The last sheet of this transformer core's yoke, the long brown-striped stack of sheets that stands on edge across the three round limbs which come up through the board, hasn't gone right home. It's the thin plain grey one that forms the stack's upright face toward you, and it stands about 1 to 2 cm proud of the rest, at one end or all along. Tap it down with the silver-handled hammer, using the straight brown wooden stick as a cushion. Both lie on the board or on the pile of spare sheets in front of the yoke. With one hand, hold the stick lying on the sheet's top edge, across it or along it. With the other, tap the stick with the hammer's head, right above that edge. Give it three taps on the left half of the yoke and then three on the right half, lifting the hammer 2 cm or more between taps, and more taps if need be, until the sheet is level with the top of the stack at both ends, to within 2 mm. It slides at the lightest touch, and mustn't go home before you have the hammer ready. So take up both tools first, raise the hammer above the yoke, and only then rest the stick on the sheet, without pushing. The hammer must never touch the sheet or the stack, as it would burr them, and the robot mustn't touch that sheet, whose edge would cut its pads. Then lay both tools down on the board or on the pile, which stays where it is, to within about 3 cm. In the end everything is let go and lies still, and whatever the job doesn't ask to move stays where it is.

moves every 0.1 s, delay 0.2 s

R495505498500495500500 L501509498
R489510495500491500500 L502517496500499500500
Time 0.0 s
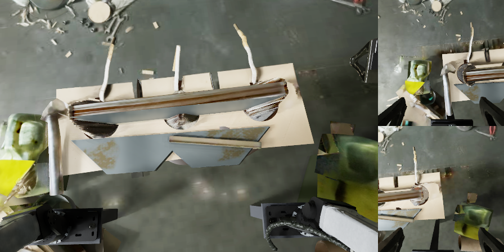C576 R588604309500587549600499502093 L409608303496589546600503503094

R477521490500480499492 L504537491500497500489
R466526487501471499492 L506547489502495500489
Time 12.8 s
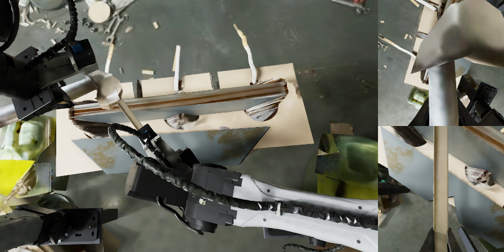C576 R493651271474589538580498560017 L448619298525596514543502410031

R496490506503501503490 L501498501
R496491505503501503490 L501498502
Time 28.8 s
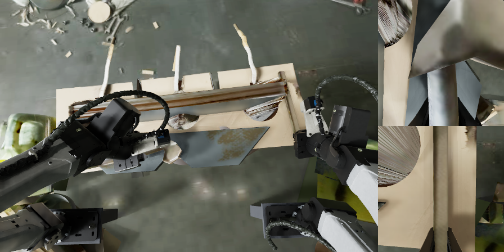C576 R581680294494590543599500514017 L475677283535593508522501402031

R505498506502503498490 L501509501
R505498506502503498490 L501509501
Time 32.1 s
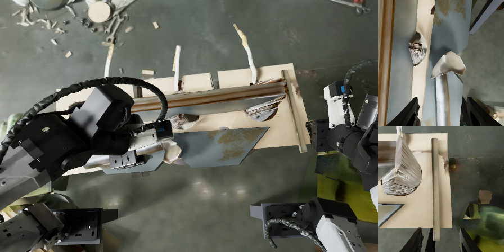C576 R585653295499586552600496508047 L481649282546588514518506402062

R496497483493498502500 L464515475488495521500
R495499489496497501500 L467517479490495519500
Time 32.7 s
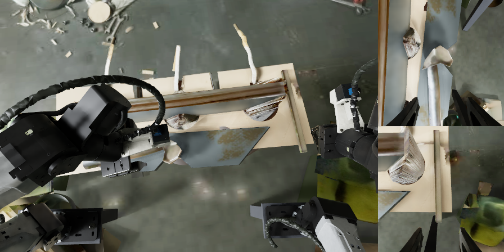C576 R584652289499589545600497509047 L479647278541591510519502402062

R497496497 L472515485493497516500
R497497497 L472515485493497516500
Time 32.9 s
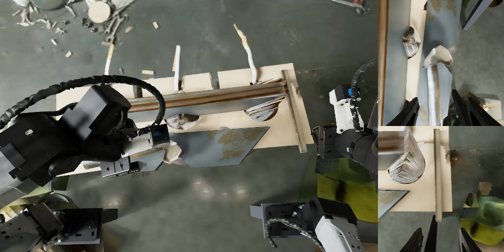C576 R584652289499589545600497509047 L478647278541591509519501402062

R497496497 L472515485493497516500
R497497497 L473515484493497516500
R497497497 L473515484493497516500
R496496497 L474514485494497515500
R496497497 L475513486494497515500
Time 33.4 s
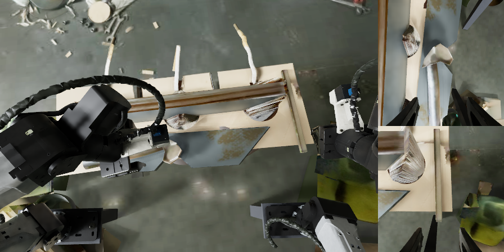C576 R584652289499589545600497509047 L478647278540591509520501402062

R497497497 L476513486494497514500
R497497497 L476513486494497514500
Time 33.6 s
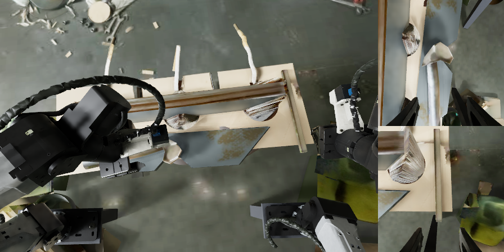C576 R584652289499589545600497509047 L477648278539592510520502402062

R497497497 L477512486494498513500
R496497497 L477512486494498513500
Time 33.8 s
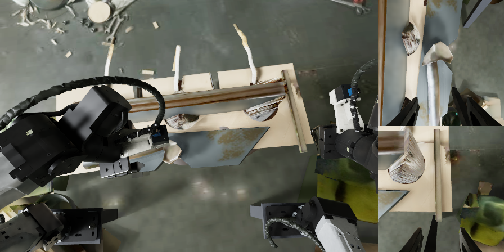C576 R584652289499589545600497509047 L477648278539592510520502402062

R497497497 L477512486494498513500
R497497497 L477512486494498513500
R497497497 L477512486494498513500
R497497497 L477512486494498513500
R497497497 L479511487494498512500
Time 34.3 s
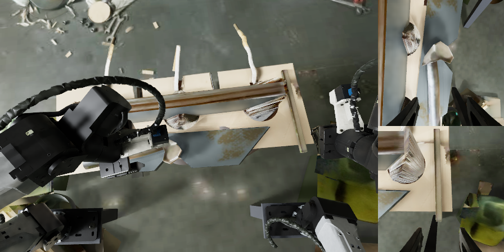C576 R584652289499589545600497509047 L477648278538592510520502402062

R497496498 L482510488494498510500
R497496499 L486508489495499508500
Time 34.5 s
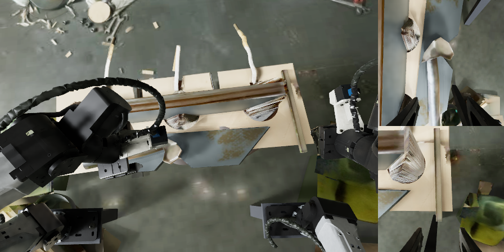C576 R584652289498590544600498509047 L475649277534594509521502402062

R498496500 L489507490495499506500
R499498500 L490507491495499506500
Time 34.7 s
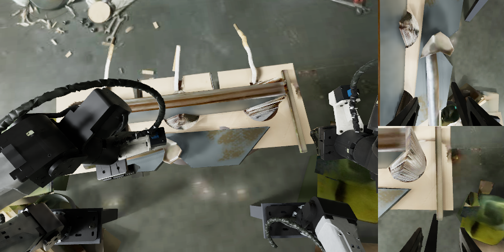C576 R584651289498590544600498510047 L474649277532594509522502402062

R499498501 L490506491495499505500
R499498501 L490506491495499505500
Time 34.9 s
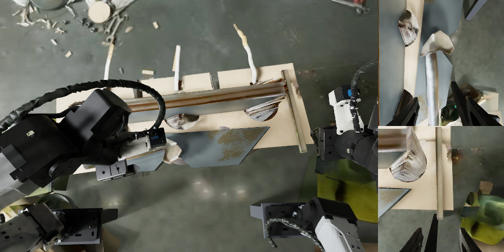C576 R584651288498590544600498510047 L474649276532594509522502402062

R499498501 L490506491495500505500
R499497501 L491506492495500505500
R499498501 L491506492496500505500
R499498501 L491506492496500505500
R499498501 L491506492496500505500
R499498501 L491506492495500505500
R499498501 L491506492495500505500
R499498501 L492505493496500504500
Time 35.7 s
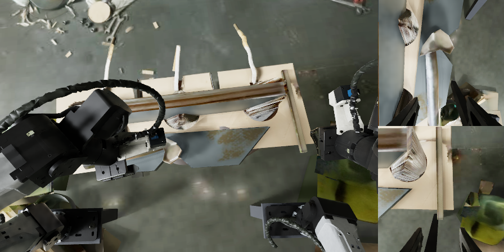C576 R584651288497590544600498510047 L473649276531595509522502402062

R499498501 L494504494497500503500
L494504494497500503500
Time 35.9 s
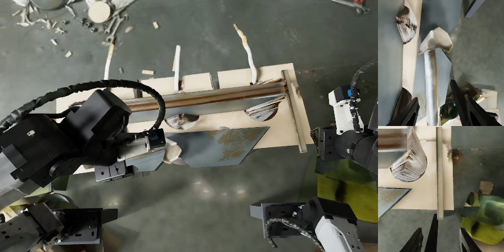C576 R584651288497590544599498510047 L473650276530595508522501402062

L494504494497500503500
L494504494497500503500
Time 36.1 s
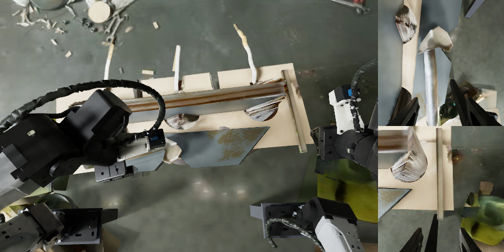C576 R584651289497590544599498510047 L473650276530595508522501402062

L494504494497500503500
L494504495497500503500
L495504495497500503500
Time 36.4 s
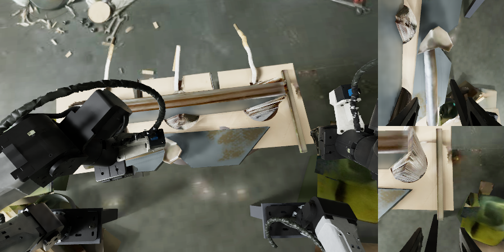C576 R584651289497590544599498510047 L473650276530595507522501402062

L496503496498500502500
L497503497
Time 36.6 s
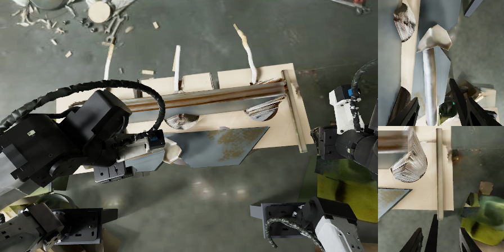C576 R583651289497590544599498510047 L472650275529595507522500402062

L497502498
L497502498
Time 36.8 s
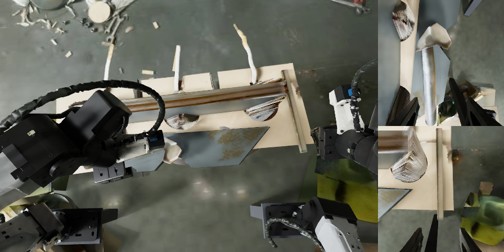C576 R583651289497590544599498510047 L472650275529596506522500402062

L497503498
L498502498
L498502498
L498502498
L498502498
L498502498
L498502498
L498502499
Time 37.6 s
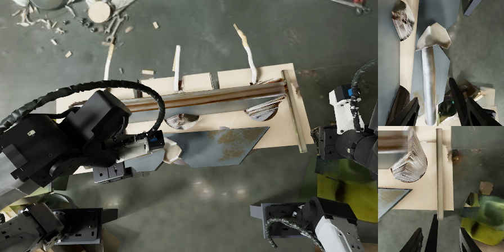C576 R583651289497590544599498510047 L472650275529596506522500402062

L499502499
L499502499
